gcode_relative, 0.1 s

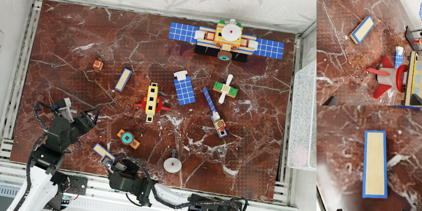R 101 101 51, 33 60 -73, 88 -48 1, 55. L 268 203 158, 72 -38 -58, 30 -58 76, 69. Camera 126 -62 1361, 17 3 -98, 15 -99 0

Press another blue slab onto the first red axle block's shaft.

T1 G91 G1 X0.0 Y0.0 Z0.0 A-0.1 B0.1 C0.0 S54.6
T2 G91 G1 X0.0 Y0.0 Z0.0 A0.0 B0.0 C0.0 S70.0
